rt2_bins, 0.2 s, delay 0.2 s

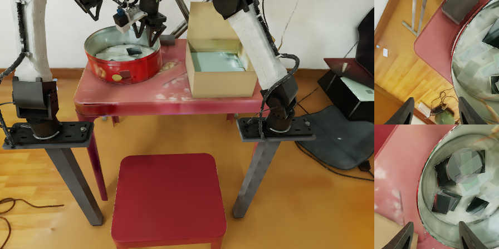R 297 65 136, -3 20 -98, 74 67 11, 58. L 462 263 148, 21 -2 -98, -75 -64 -15, 57. Camera -457 0 516, 69 -8 -72, -7 -100 4

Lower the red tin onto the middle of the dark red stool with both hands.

0 128 128 127 127 129 128 96 128 130 128 128 127 128 98
